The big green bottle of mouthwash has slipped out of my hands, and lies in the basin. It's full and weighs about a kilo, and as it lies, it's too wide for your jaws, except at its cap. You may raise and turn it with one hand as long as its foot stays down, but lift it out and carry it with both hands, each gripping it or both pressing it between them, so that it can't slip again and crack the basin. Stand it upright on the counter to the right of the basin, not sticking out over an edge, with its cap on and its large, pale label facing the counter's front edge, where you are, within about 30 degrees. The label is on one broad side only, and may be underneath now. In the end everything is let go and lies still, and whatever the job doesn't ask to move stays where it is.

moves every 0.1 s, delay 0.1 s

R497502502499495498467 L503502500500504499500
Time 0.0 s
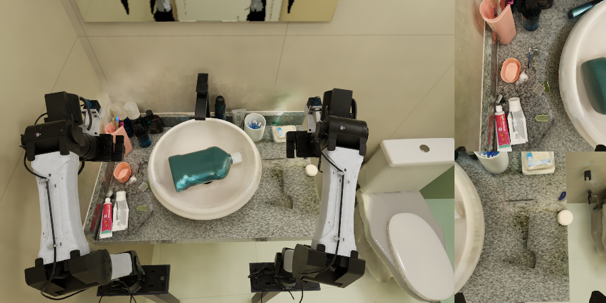C557 R556663358499589546600500502094 L420663354498588547600501502095

R495504503498491497467 L507504500500507498500
R491508505496484494482 L512507501500513496500
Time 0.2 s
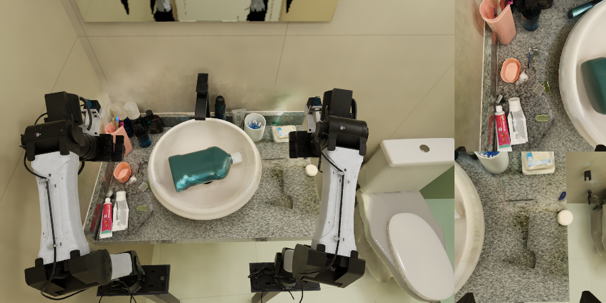C557 R556663358499589546600499504063 L420663354499588547600501501095

R486510507495478492500 L516509500501517495500
R483511508495474491500 L519509500502520494500
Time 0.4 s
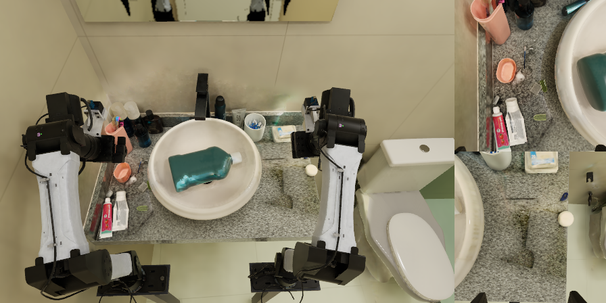C557 R555665360498590543599497512062 L422665354504589546600499494095

R483510507495473491500 L521508500503521493500
R482509506495473491500 L522504500505522493500
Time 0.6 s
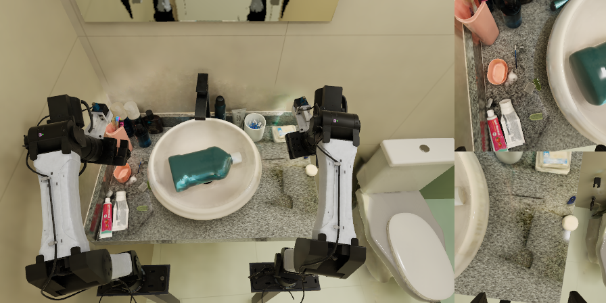C557 R552667361496592540597494525062 L424667354511589545599496485095

R481509506495472491500 L522502499507522493500
R480509507496472491500 L523500498508523493500
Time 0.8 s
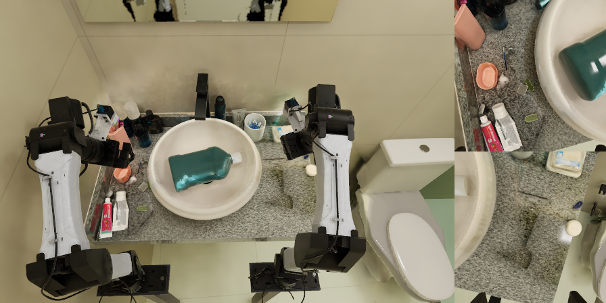C557 R549670363494593536592491538062 L426669354518588544597493476095

R481509507496472491500 L523499498509523492500
R480509507497472491500 L524498498510523492500
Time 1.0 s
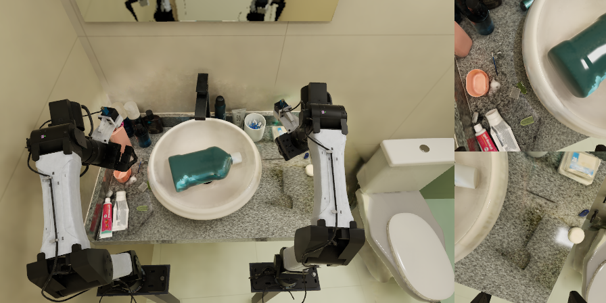C557 R546672364493594533586489550062 L429669354525586544594490466095

R479510508497471491500 L524498498510522492500
R478510509497471492500 L524497497511522491500
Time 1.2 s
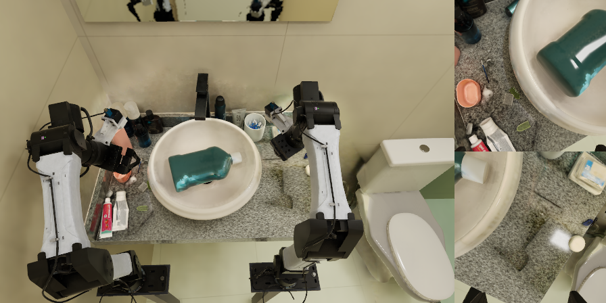C557 R543674366492595529578487562062 L432670354532584544589488457095

R478511510497471492500 L523495497512521491500
R478511511497471492500 L522494496513521491500
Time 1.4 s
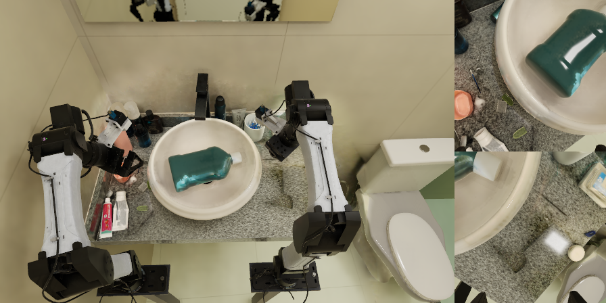C557 R539677367492596526568486572062 L434671354539581544585487449095

R477512511497471493500 L523492496514521491500
R476512512497471493500 L523491495515520491500
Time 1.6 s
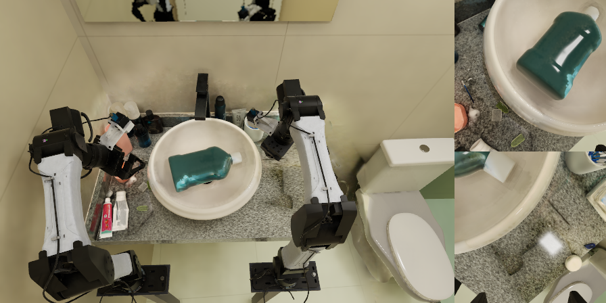C557 R536679369492597522556486581062 L436671354546577544579487441095

R475513513497471494500 L522490495516519490500
R474514513497471494500 L522489495516518490500
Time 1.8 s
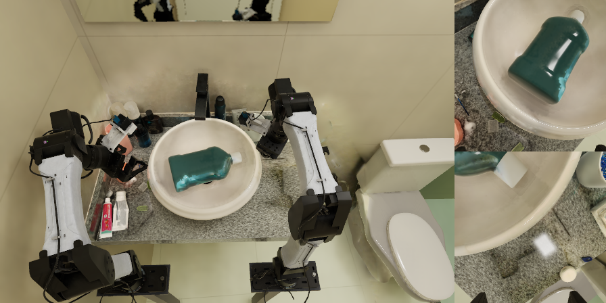C557 R532682371492598519544487589062 L439671353552573544574487433095

R474515513497471494500 L521488495517518490500
R474515512497471494500 L521487495518518490500
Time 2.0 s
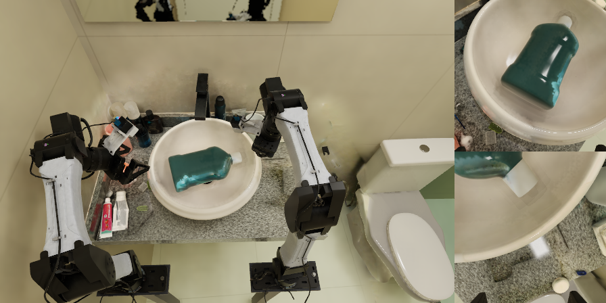C557 R528685374492598515531488594062 L441671353558568544568489427095

R473516513497471495500 L520486494518517489500
R473516512497471495500 L518486494518515490500
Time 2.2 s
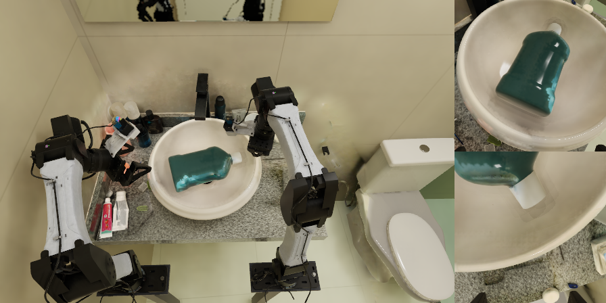C557 R524688376492599512518489598062 L443670353564563544562492422095

R474516511497472495500 L516485494516513490500
R481511507497479496500 L513486495513509492500
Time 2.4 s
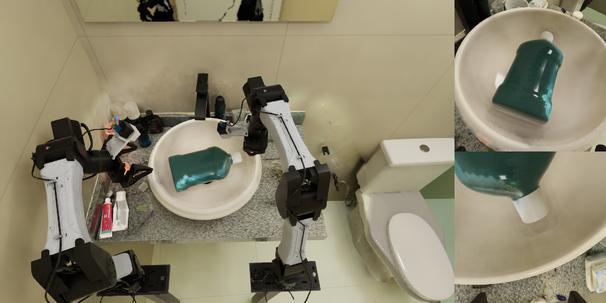C557 R520691379493599510504490599062 L444670352568558544557495418095

R484509505497481497500 L510488495509506494500
R486508504498483497500 L508490495506504495500
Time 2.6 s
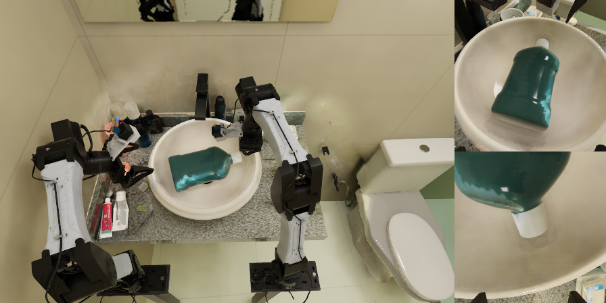C557 R517693381493599509495491599062 L445669353571555544554498416095

R486508503497483497500 L506491495504503495500
R487509501496485497500 L505492495503502495500
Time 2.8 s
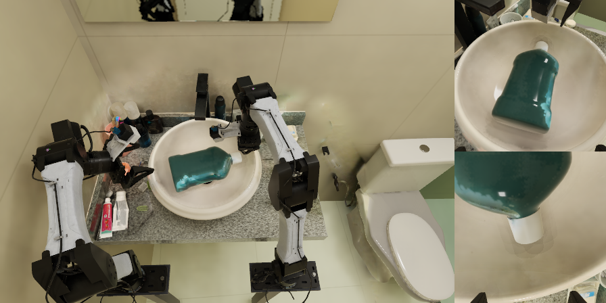C557 R515695382494599508487491599062 L446668352571554545553500415095

R489508500496487498500 L505493495502502495500
R492507497496489498500 L505495495501501496500
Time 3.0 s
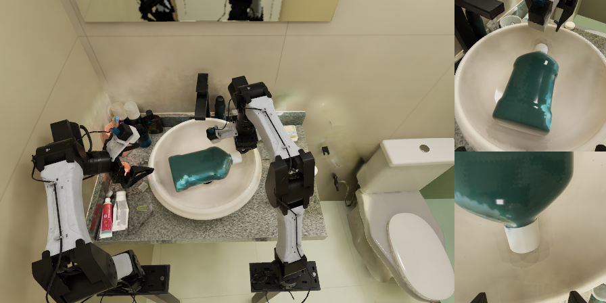C557 R513696383494600508481491598062 L446667352572552545553500415095

R493505496496490498500 L504497496
R492505496496490498500 L503499497
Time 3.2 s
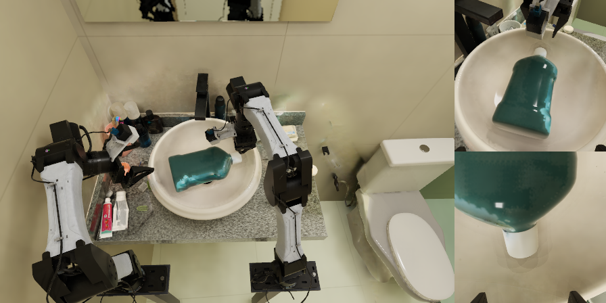C557 R512697384494600507478492597062 L446667352574550545552501415095

R492505496496490498500
R493506495495492497500
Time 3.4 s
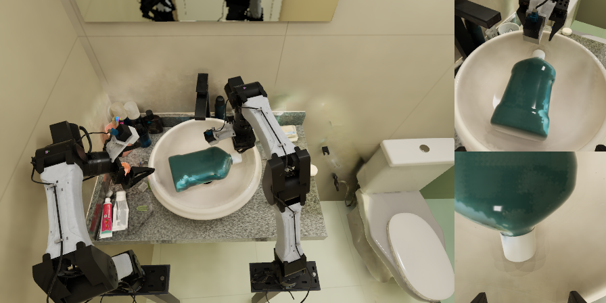C557 R511698384494600507474492596062 L447666352574550545552500415095

R496504494495494498500
R498502493496496498500
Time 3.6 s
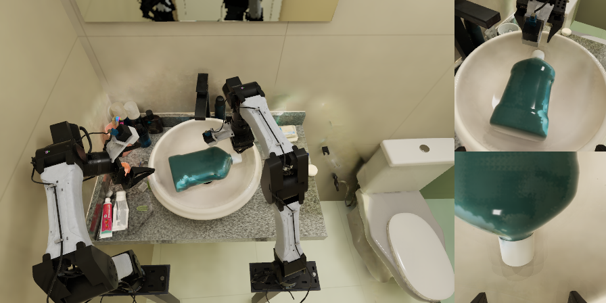C557 R510698385495600506471493595062 L447666352574550545552500415095

R500501492496497498500
R500501492496497498500
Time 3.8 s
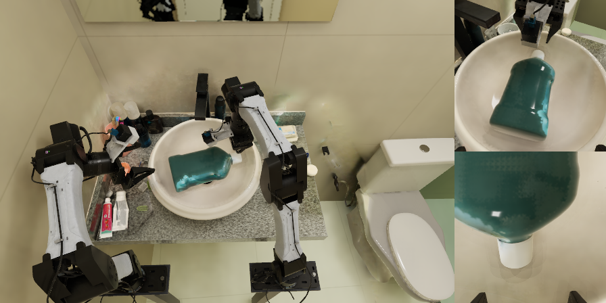C557 R510699385495600506471493595062 L447666352574550545552500415095

R500501492496498499500
R500500492496498499500
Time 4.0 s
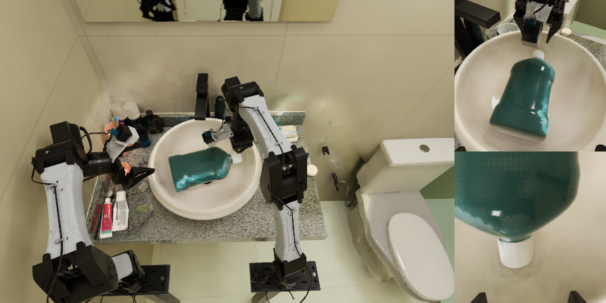C557 R510698385495600505470493595062 L447666352574550545552500415095

R499500494497498499500
R499501496497499499500
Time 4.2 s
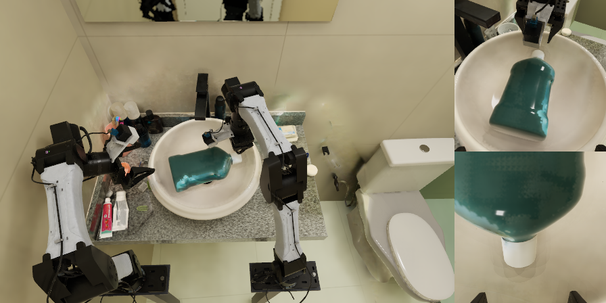C557 R510698384496600504469495595062 L447666352574550545552500415095

R499501497
R500501498
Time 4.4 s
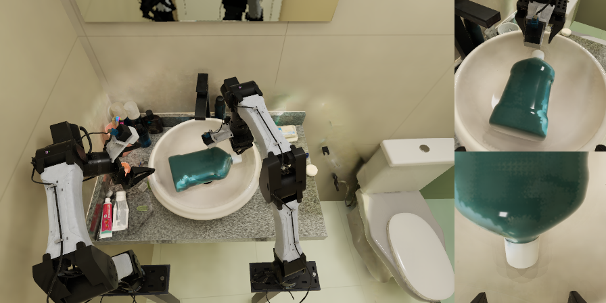C557 R510698383496600503468496595062 L447666352574550545552499415095

hold
hold
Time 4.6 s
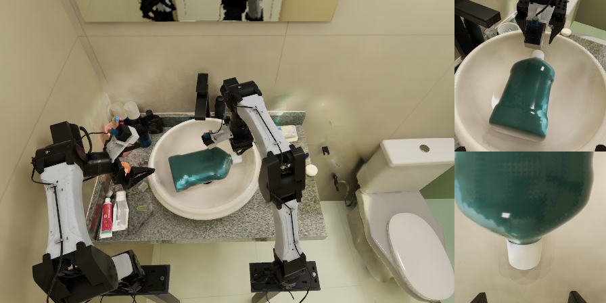C557 R510699383496600502468497595062 L447666352574550545552499415095

hold
hold
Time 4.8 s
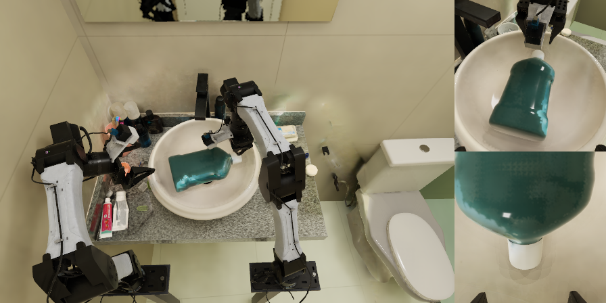C557 R510699383496600502468497595062 L447666351574550545552499415095

R501513501
R502527500
R502537500
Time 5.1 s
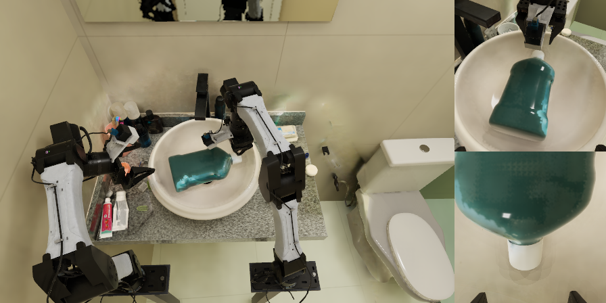C557 R510703382497600499468500595062 L447666351574550545552499415095

R501532503504500502500
R498520509507500503500
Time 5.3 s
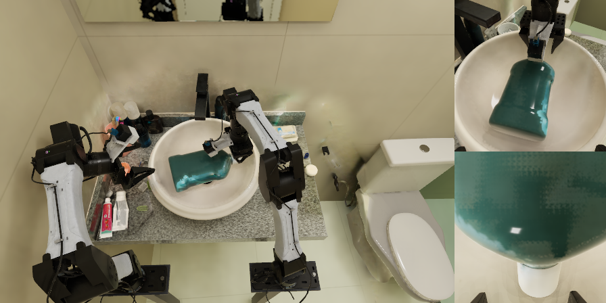C557 R511711380499600495468505595062 L447666351574550545552499415095

R498508511508500504500
R498502511508500504500
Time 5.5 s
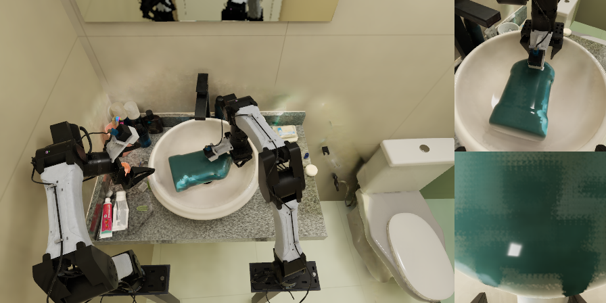C557 R511715380499600496468503595062 L447667351574550545552499415095

R499502508507500503500
R499504505506500503500
